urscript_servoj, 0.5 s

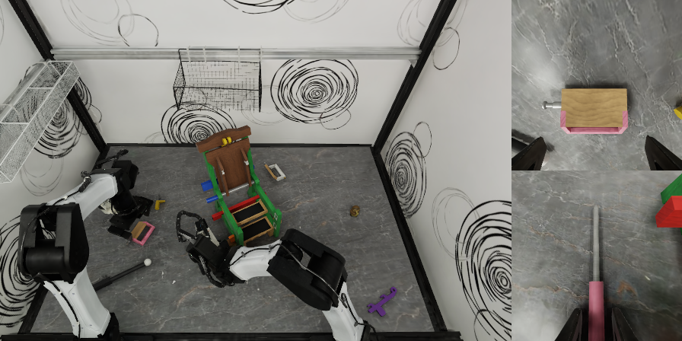R joints 61 118 63 2 21 25, 277 84 14, 59 33 -74, 49 -87 0, 27. L joints 0 108 76 -58 -1 -68, 343 316 57, 1 1 -100, 93 -36 0, 92. Camera -125 -53 897, 64 -1 -77, -1 -100 1
servoj([1.0670, 2.0513, 1.1023, 0.0299, 0.3652, 0.4379]) # right
rq_move(181) # right
servoj([0.0046, 1.8932, 1.3260, -1.0111, -0.0214, -1.1883]) # left
rq_move(4) # left

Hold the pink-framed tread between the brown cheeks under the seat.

servoj([1.0955, 1.9209, 1.0427, -0.0455, 0.3823, 0.4619]) # right
rq_move(182) # right
rq_move(2) # left
